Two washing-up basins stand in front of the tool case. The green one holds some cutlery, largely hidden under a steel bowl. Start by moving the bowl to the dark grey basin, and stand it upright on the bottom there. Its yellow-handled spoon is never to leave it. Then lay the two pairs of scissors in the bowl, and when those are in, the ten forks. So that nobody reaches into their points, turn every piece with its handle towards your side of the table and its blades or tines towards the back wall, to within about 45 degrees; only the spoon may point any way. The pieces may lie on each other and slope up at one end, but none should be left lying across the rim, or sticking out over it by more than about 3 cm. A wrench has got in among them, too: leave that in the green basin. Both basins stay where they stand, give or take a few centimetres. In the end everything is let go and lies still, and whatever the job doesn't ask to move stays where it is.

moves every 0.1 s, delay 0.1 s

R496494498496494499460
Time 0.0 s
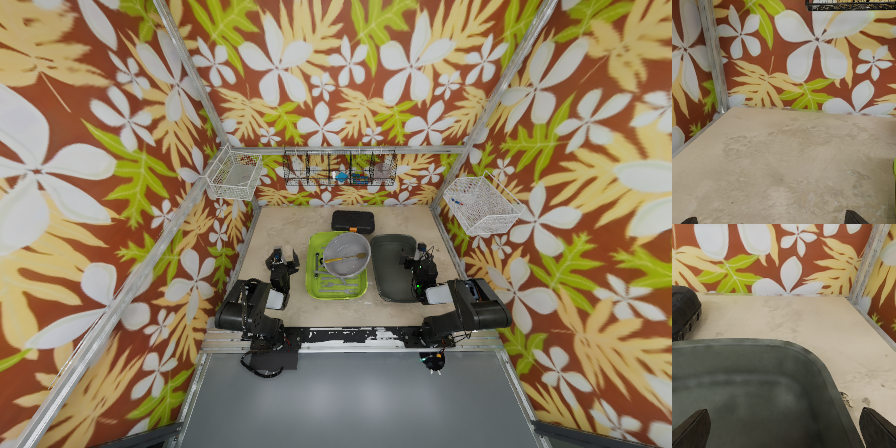C551 R592700369511523597599495490094 L435697367481517597598501519093

R491488496493488499460
R483475494488477497468
R476469494482468495487
R468473489475460491493
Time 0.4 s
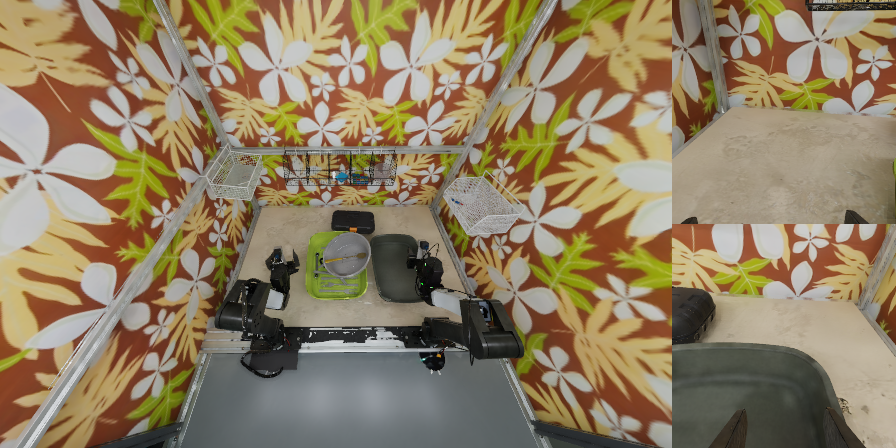C551 R591692369501526597600493500045 L435697367481517597598501519093

R462484481469455488500
R458493473466453485500
R458494468467452483500
R458495465470452481500
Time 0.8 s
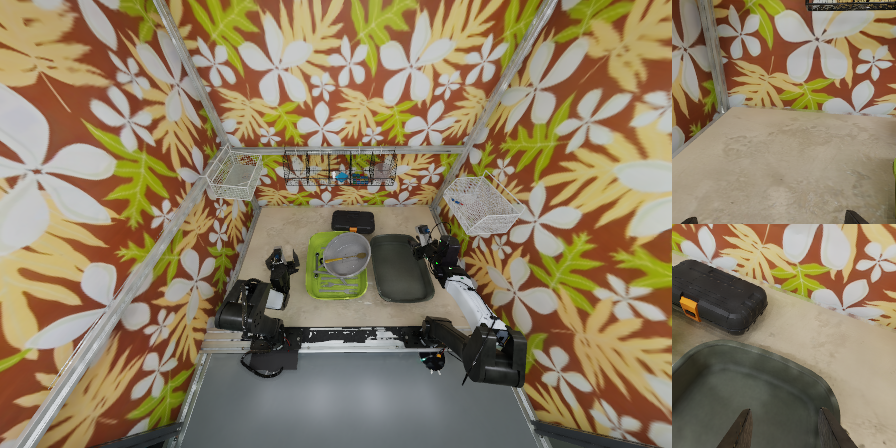C551 R583677369471546584591484539042 L435697367481517597598501519093

R459495462473452479500
R459501459477452476500
R457504456481451474500
R460506456485452472500
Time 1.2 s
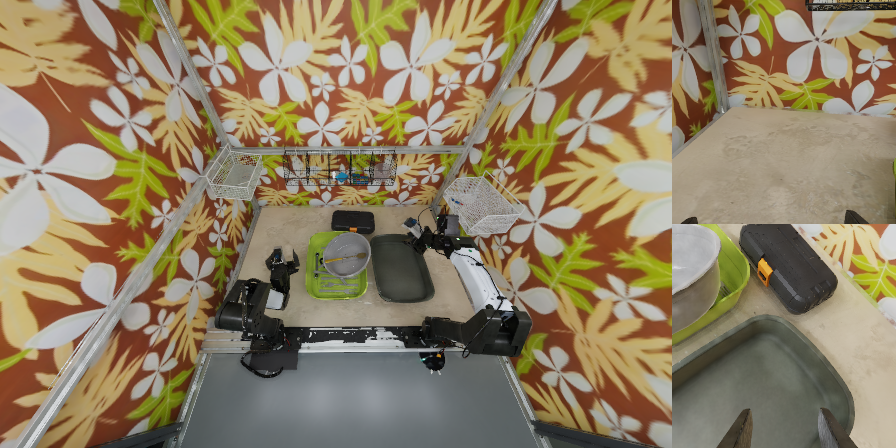C551 R572671365454570554559479578042 L435697367481517597598501519093

R465506458489453470500
R470504462495455469500
R473503465499456469500
R476502467504457470500
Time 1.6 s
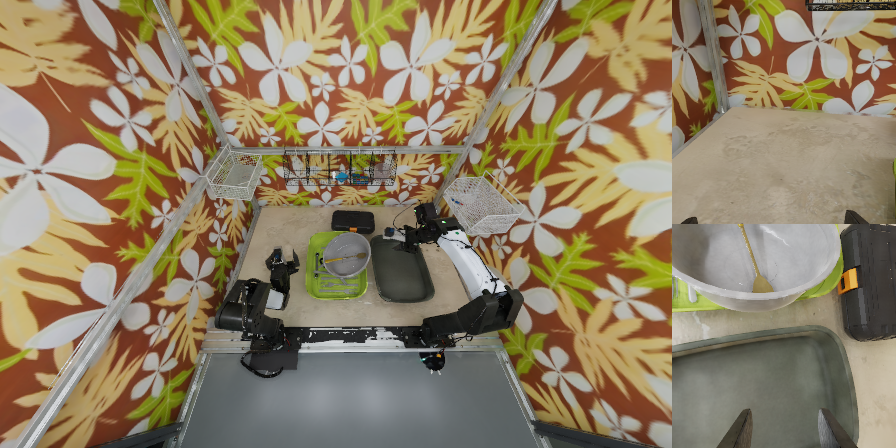C551 R557671357456586526509475596042 L435698367481517597598501519093

R477500471508458470500
R478499474512459472500
R478498478515459474500
R479497482518461477500
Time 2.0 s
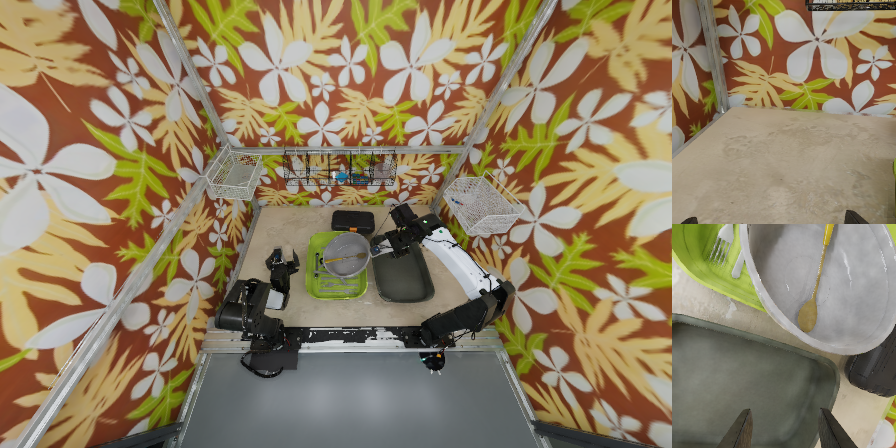C551 R546671348470594519459469586042 L435698367481517597598501519093

R480496485520463480500
R484495490518469485500
R487494493517475489500
R496495497512485493500
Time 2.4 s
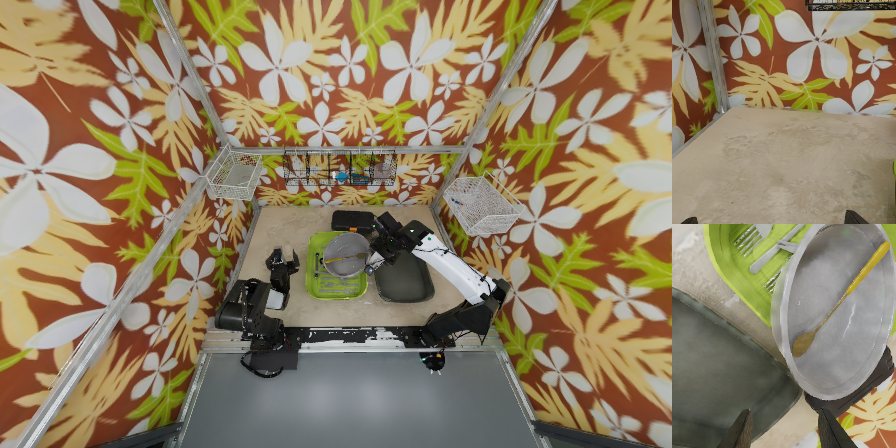C551 R537670343479594526426467558042 L435698367481517597598501519093

R501496498507491496500
R504496500504496498500
R504497499502498498500
R504498498
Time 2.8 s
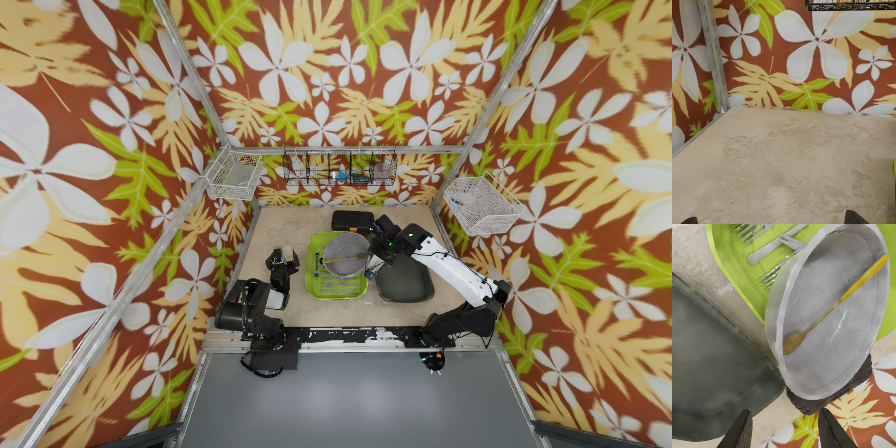C551 R535670343479593531419466548042 L435698367481517597598501519093

R504498497
R503498496
R502499496
R502500497
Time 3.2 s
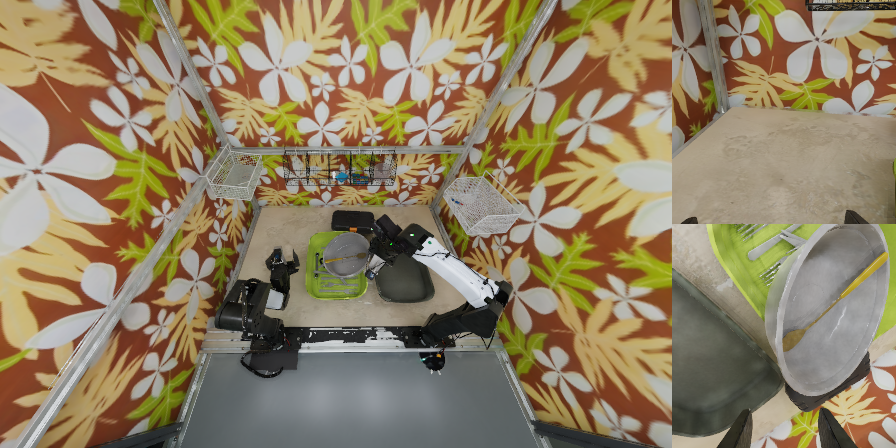C551 R536669343480593532419466547042 L435698367481517597598501519093

R501502497
R501502497
R500502498
hold
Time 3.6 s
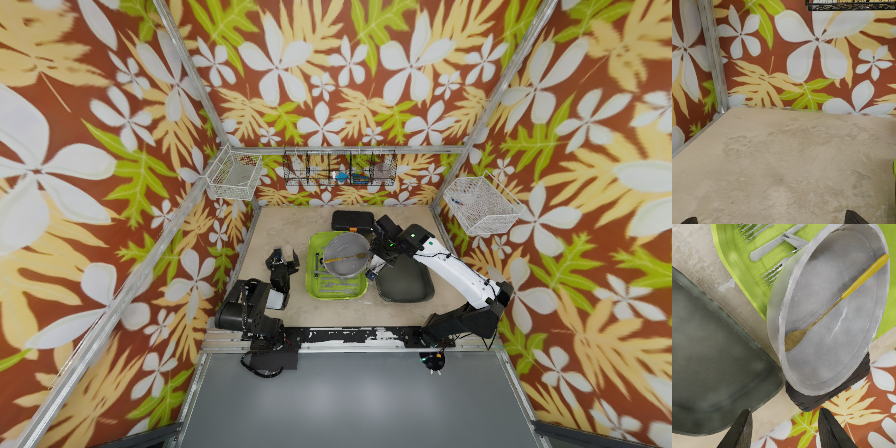C551 R536669342480593532419466547042 L435698367481517597598501519093

hold
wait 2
R497509505500501495500
R495516510499502489500
R491530519499502480500
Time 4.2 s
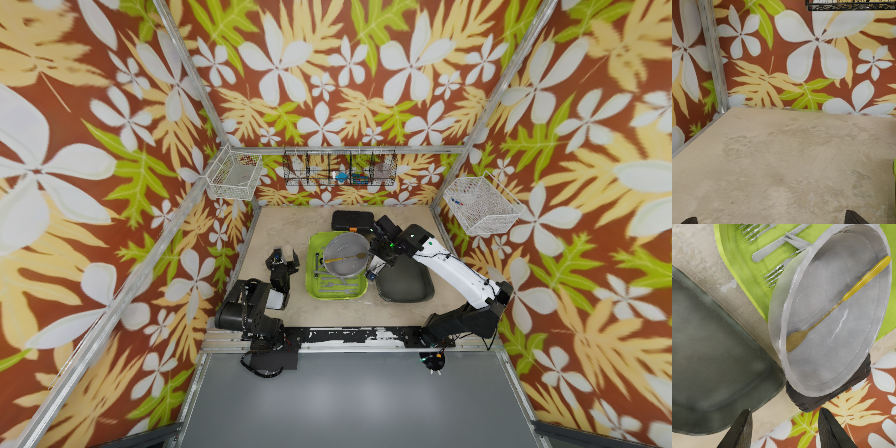C551 R536670342482593531417468547042 L435698367481517597598501519093

R489538527499504473500
R492538529501504475500
R497535527503504478500
R504527522504504486500
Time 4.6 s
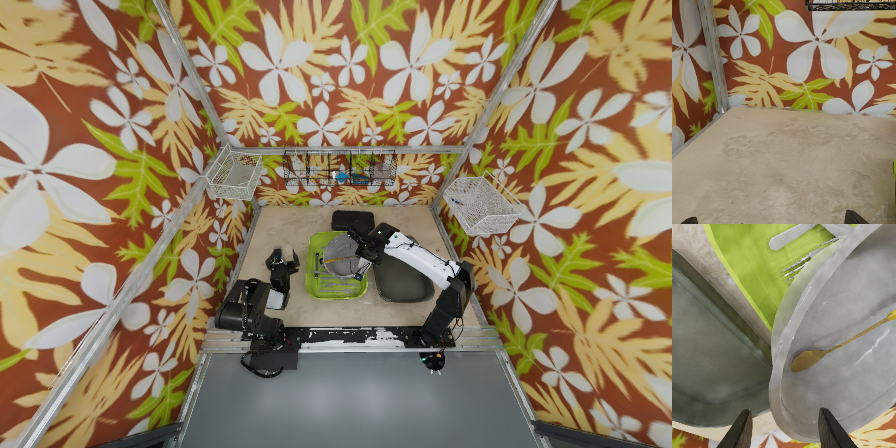C551 R532684348506596527412492547042 L435698367481517597598501519093

R504520520504503493500
R503516517504502498500
R503519514503502499500
R503519512
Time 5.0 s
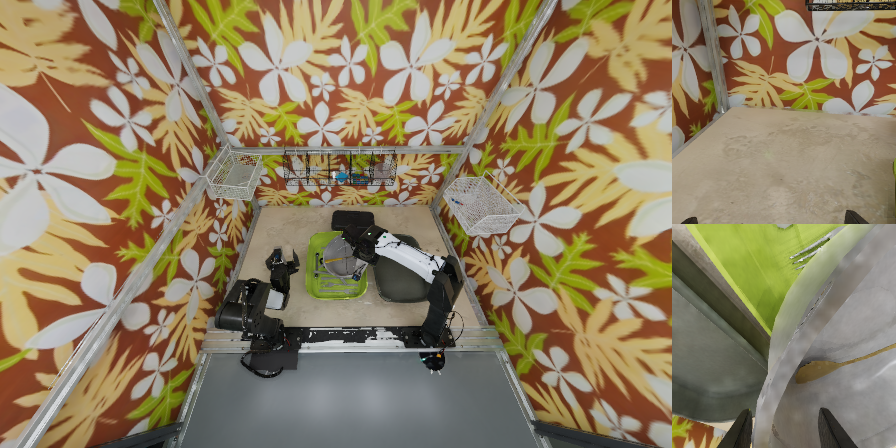C551 R532691352515595529412499548042 L435698367481517597598501519093

R503515512
R502510511
R501508509
R501506507
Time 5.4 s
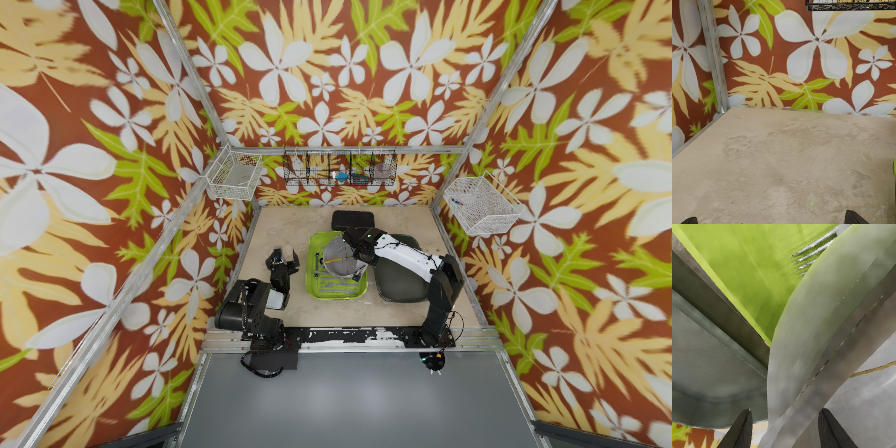C551 R533694353515594530413498548042 L435698367481517597598501519093

R502506506
R503506506
R503506505
R503506504
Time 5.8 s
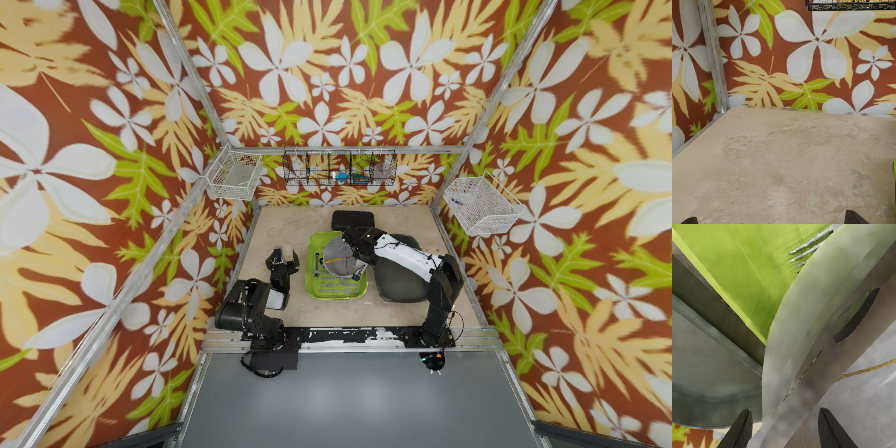C551 R533694354515594530413498549042 L435698367481517597598501519093

R502503503
hold
hold
hold
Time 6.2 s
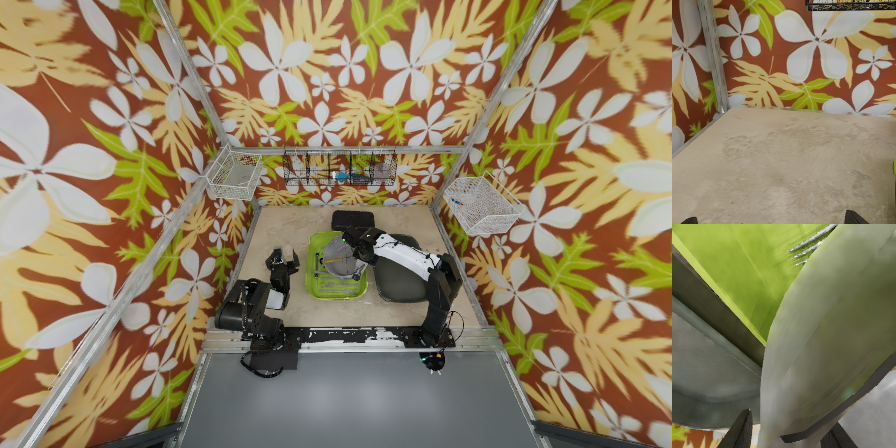C551 R533695354516594530413499549042 L435698367481517597598501519093

R501501501500500500466
R501501501500500500466
R501501501500500500484
hold
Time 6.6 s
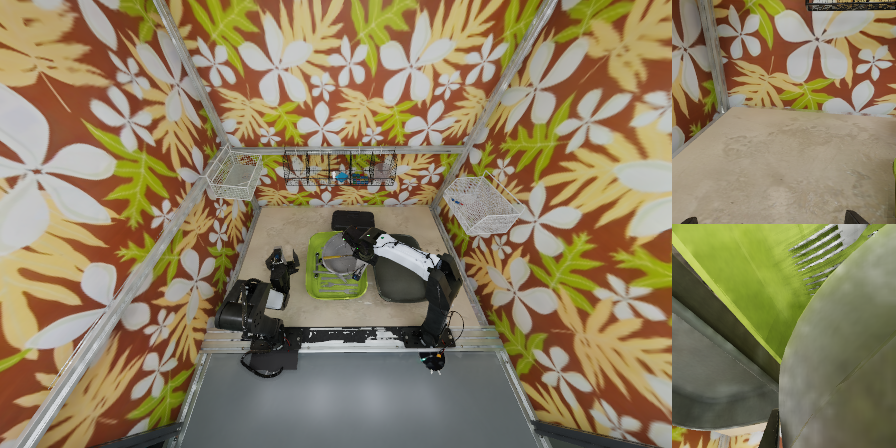C551 R533695355515594530412499548009 L435698367481517597598501519093

hold
hold
R501500500500501500491
R501500500500501500491
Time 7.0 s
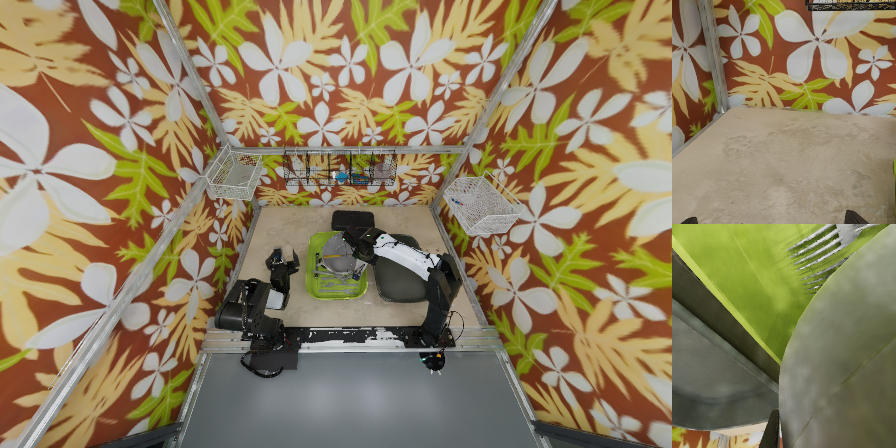C551 R533695355515594530412499547008 L435698367481517597598501519093

R501500500500501500492
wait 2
R501497500500501502492
R501494500499501504493
R500490500499501508492
R499485500499501512493
R499480499499501516493
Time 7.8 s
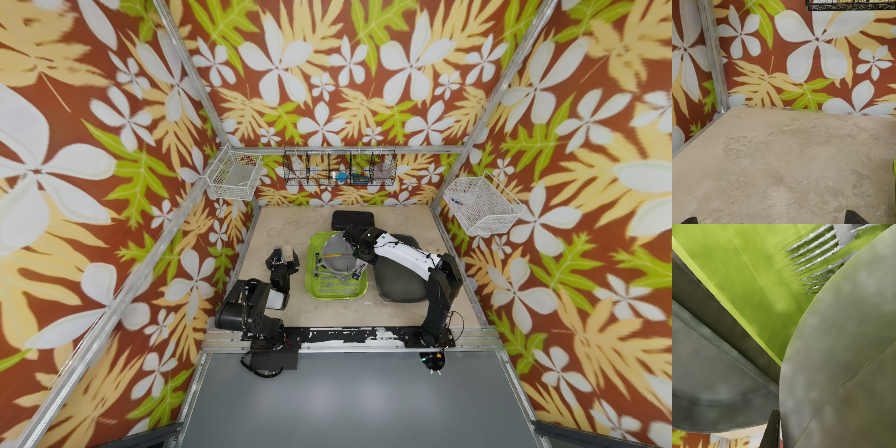C551 R533695355513595529413497548008 L435698367481517597598501519093

R497474499500500519493
R496470499501499519493
R493468498502498519493
R489469497503496518493
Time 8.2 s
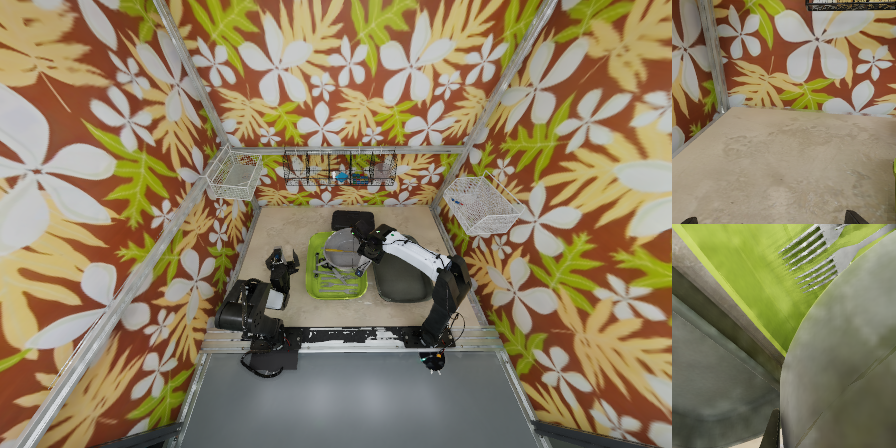C551 R536693355503597525416489553008 L435698367481517597598501519093

R484470496504494518493
R481471498505494516493
R480473500506494514493
R480474503506495513493
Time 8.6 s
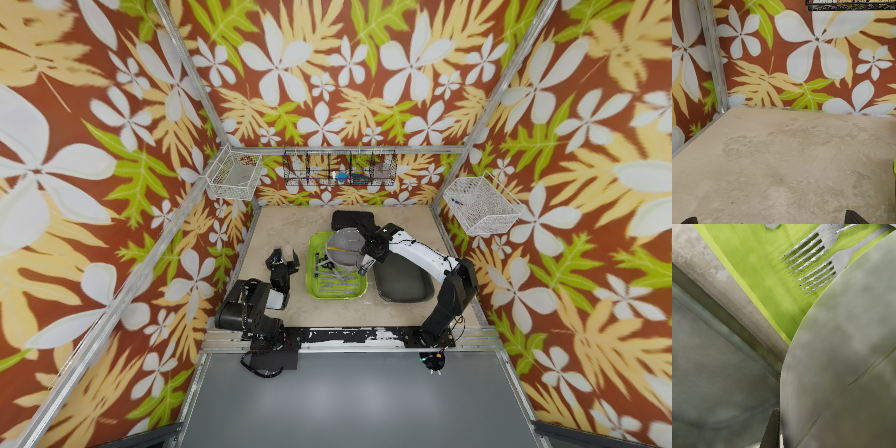C551 R537692354498597523417485554008 L435698367481517597598501519093

R481474503507495512493
R482474504507495512493
R482474504507495511493
R483476504507495510493
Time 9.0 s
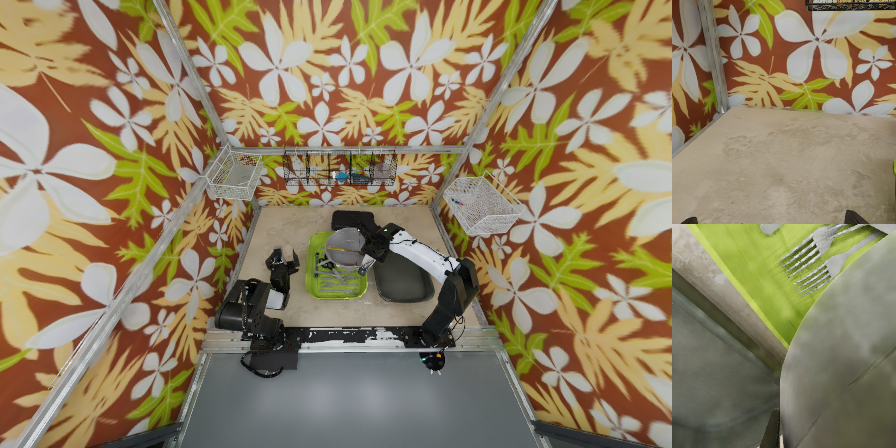C551 R536691354495597523417483553008 L435698367481517597598501519093

R487482504506497508493
R491488504504498505493
R494493504502499503493
R496497503
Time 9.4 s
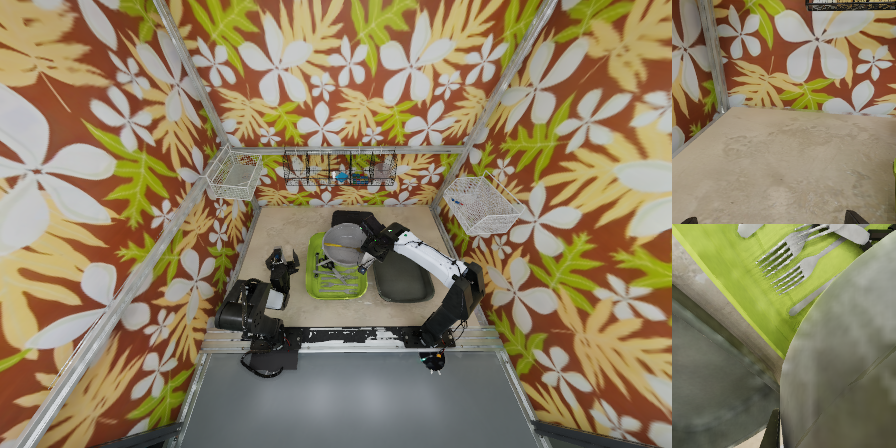C551 R534686354487595527417474550008 L435698367481517597598501519093

R498499502
hold
R500502500
R500502500
R504502497500506499493
R507501495500512499493
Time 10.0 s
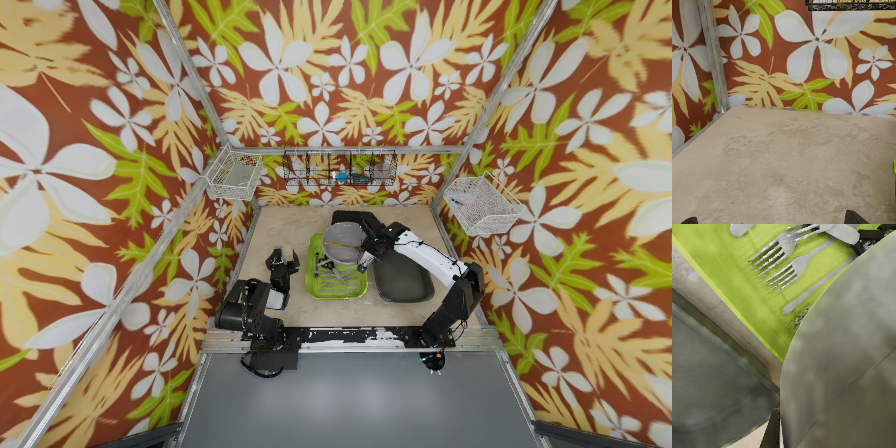C551 R533685355486595528418473550008 L435698367481517597598501519093

R513501491499521499493
R519501487499528499493
R528502480499538498493
R535505474498545497493
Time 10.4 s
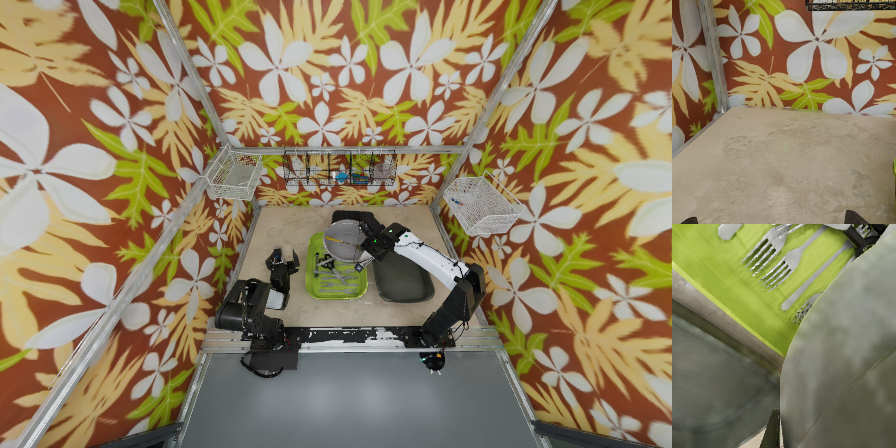C551 R534684354489594531428471562008 L435698367481517597598501519093

R540507470498551497493
R544509469498555496493
R546510467498557495493
R547510465498558495493
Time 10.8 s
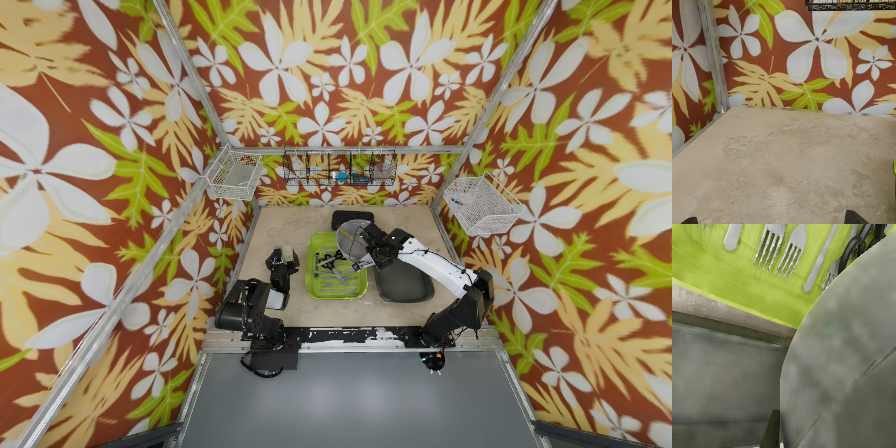C551 R540684346501595531462472588008 L435698367481517597598501519093

R547511463499557494493
R548511461499557493493
R545510463500551492493
R543509466500546491493
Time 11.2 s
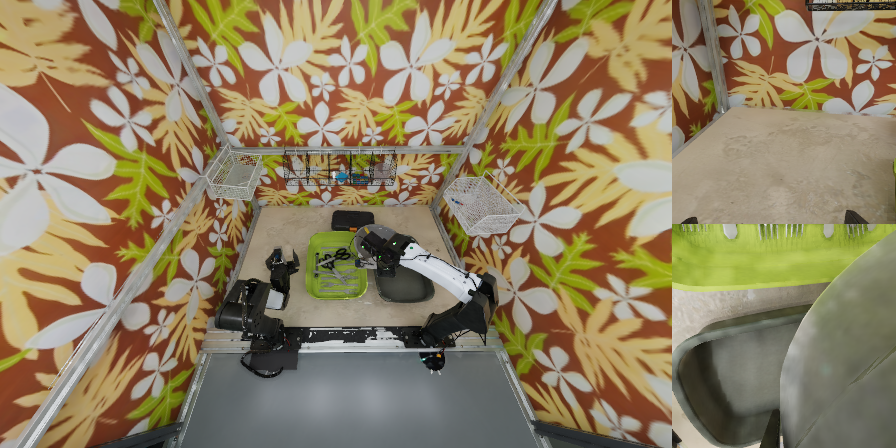C551 R548686337514596524511475596008 L435698367481517597598501519093

R539507471500538490493
R536506475500532489493
R530505481500521489493
R526504485499513489493
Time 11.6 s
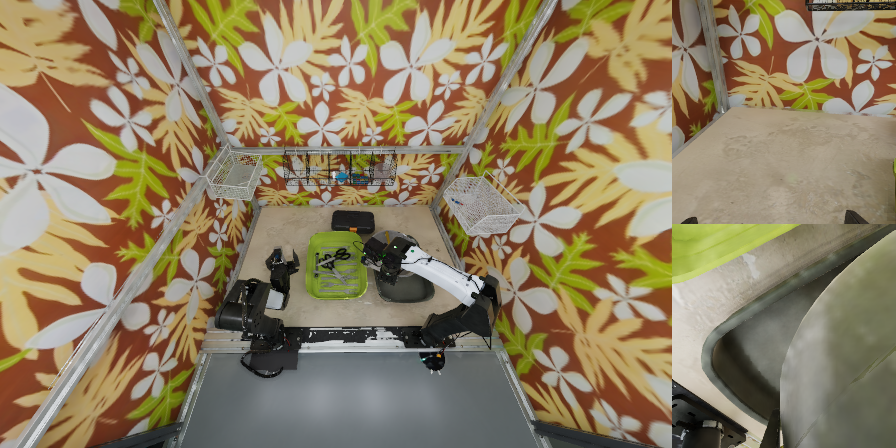C551 R553687330520596517544475586008 L435698367481517597598501519093

R524504488499507489493
R523503490498504489493
R523503490498502489493
R523503490498502489493
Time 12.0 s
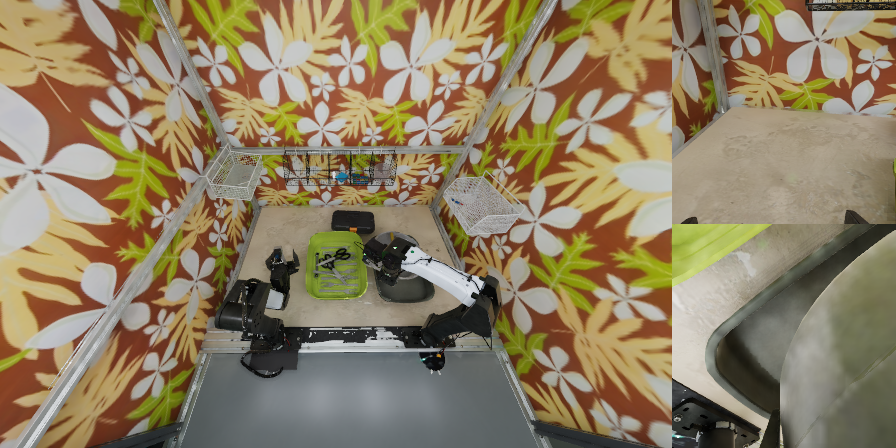C551 R554688329521596516550475583008 L435698367481517597598501519093

R521502492498501489493
R516500495499500491493
R511499498500500494493
R506500500501500496493
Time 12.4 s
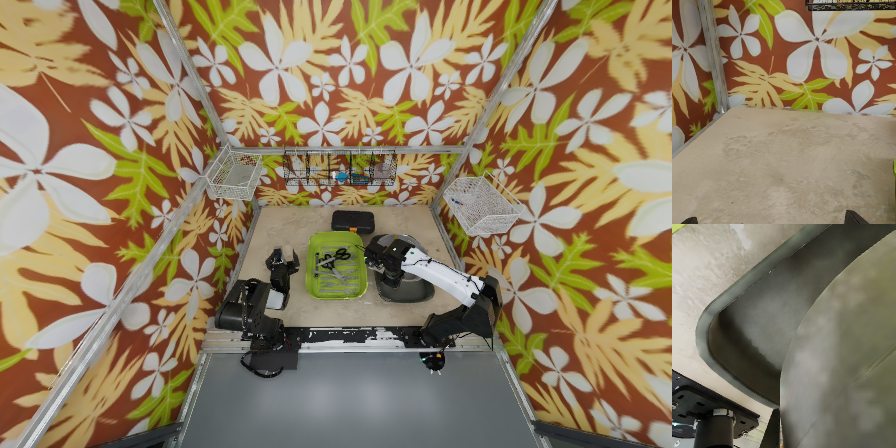C551 R558688327528595514550473583008 L435698367481517597598501519093

R503500500
hold
hold
hold
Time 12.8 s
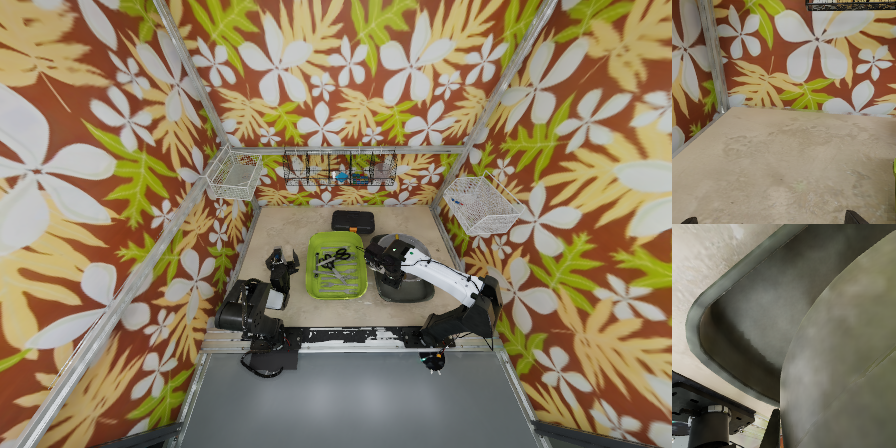C551 R559688327531594515549471582008 L435698367481517597598501519093

hold
R502507499
R504513498
R506525498
R505532500
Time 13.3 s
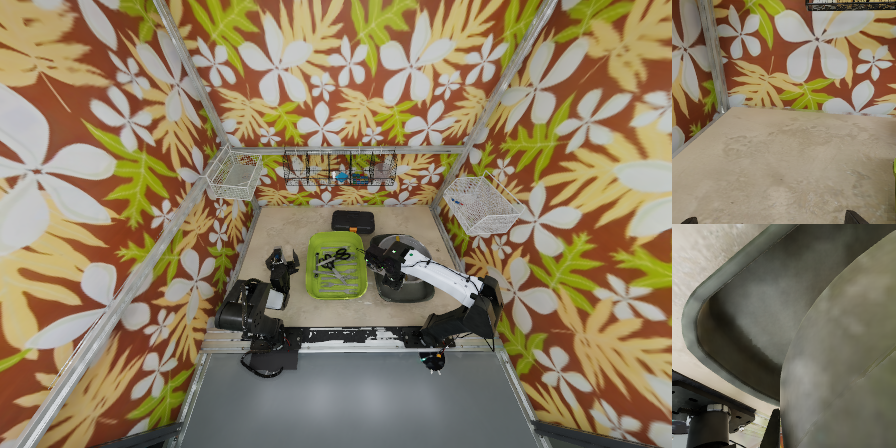C551 R561691325533594513548471583008 L435698367481517597598501519093

R502537503502500503493
R498539506502499504493
R495536509503499505493
R492533510503499505493
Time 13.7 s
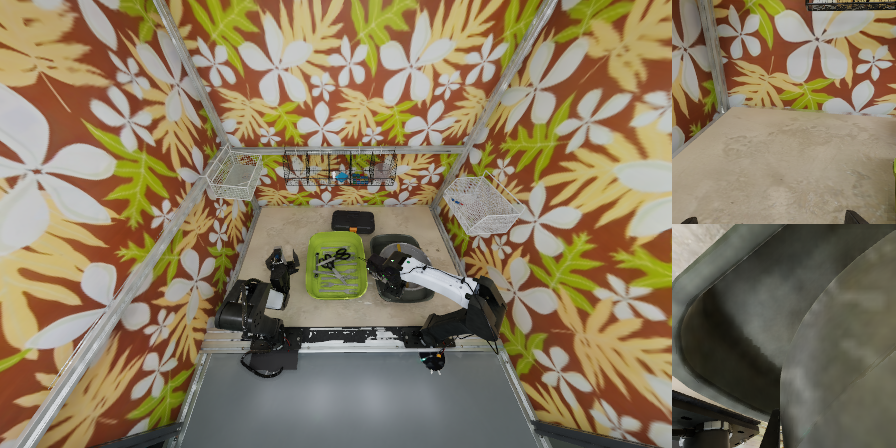C551 R565703323535593511548472583008 L435698367481517597598501519093

R491525510503499505493
R491520510503499504493
R493516508502499503493
R494514507
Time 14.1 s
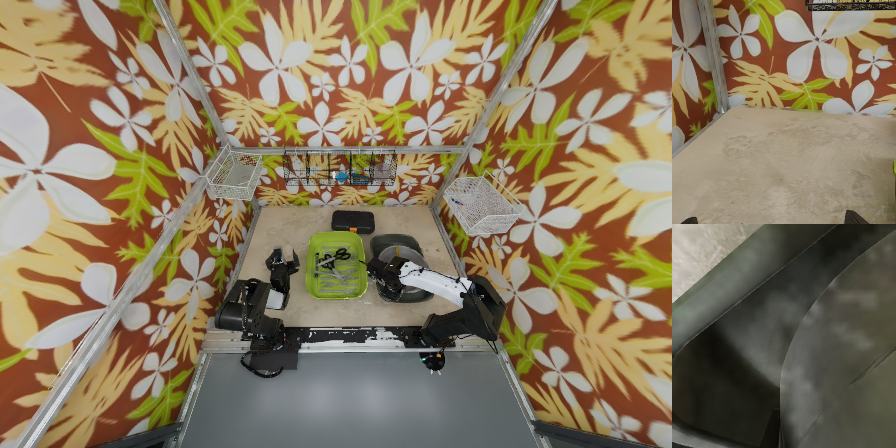C551 R564710324532594514549471582008 L435698367481517597598501519093

R496510506
R496507505
R497505505499499501527
R498505504499499500527
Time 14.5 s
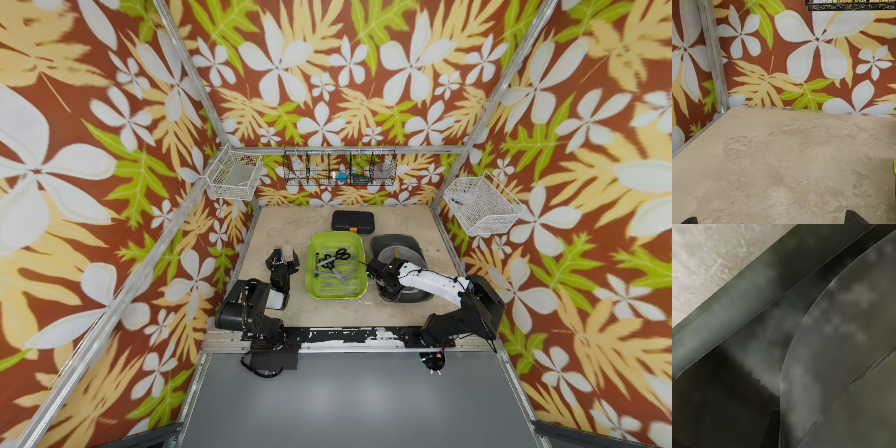C551 R563711324531594515549471582011 L435698367481517597598501519093

R497505503498499500520
R496506501497499501500
R495506500497499502500
R495504499497500503500
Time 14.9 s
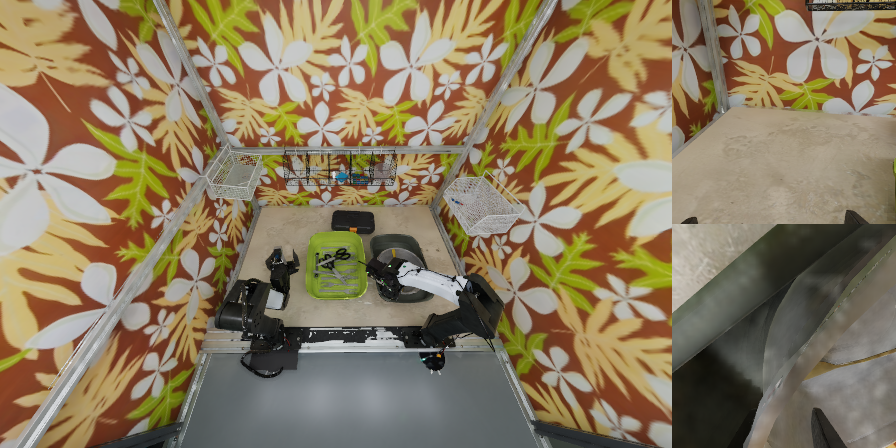C551 R564712325533593516548469582033 L435698367481517597598501519093

R495502498498500503500
R497502498
R498501498
hold
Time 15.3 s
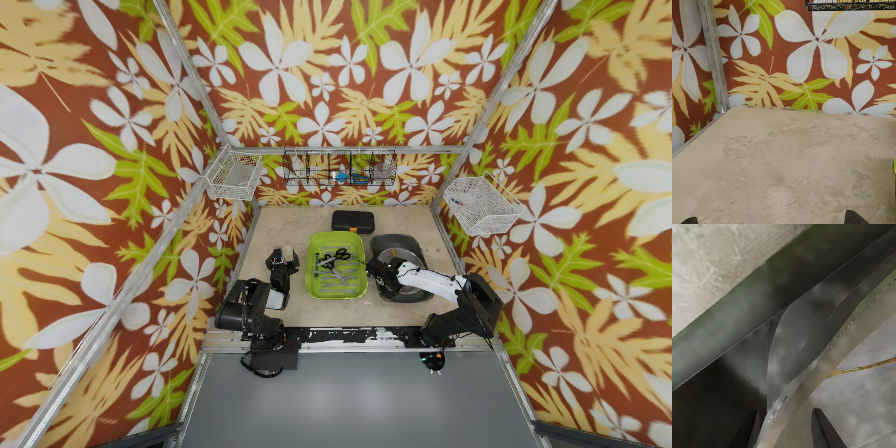C551 R563712325531594515548471583033 L435698367481517597598501519093

hold
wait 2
R499493498
R498485497
R495472496500499500500
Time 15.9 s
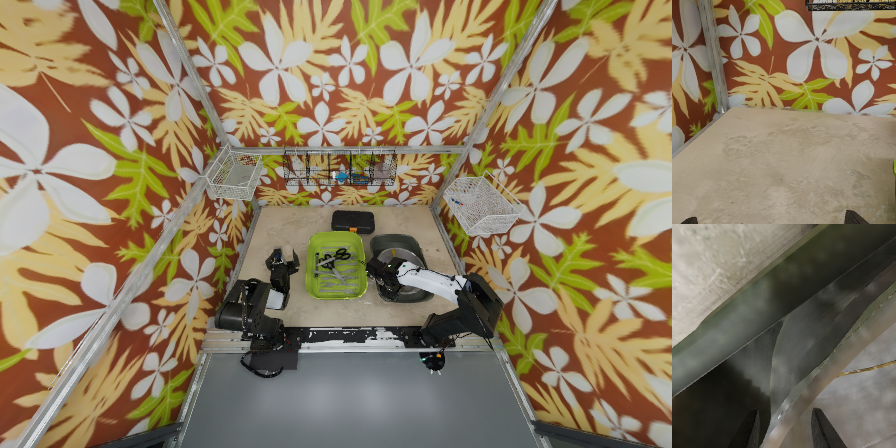C551 R563712325530594515548472583033 L435698367481517597598501519093

R492462496500498501500
R482458503501493503494
R476458511501489504494
R464465525501482506500
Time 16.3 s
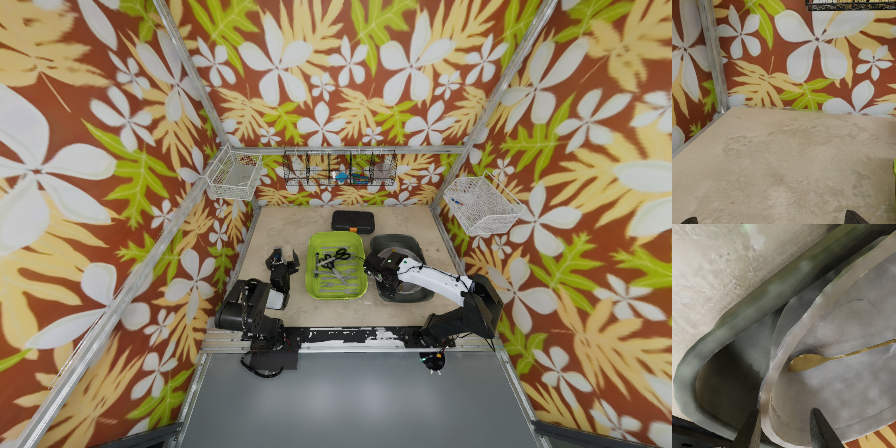C551 R558702327527595517546472584030 L435698367481517597598501519093

R456474533499475506500
R449483538498470507500
R445486542498468509500
R441488544498466511500
